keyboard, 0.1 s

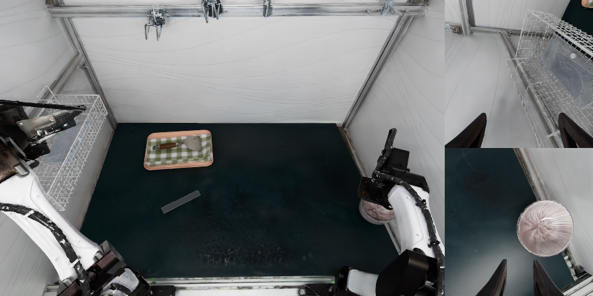R 492 719 398, 29 89 34, 90 -13 -43, 29. L -447 399 405, -30 41 86, 21 91 -36, 79. Camera 886, 0 77 64, 100 0 0

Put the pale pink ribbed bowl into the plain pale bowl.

esc
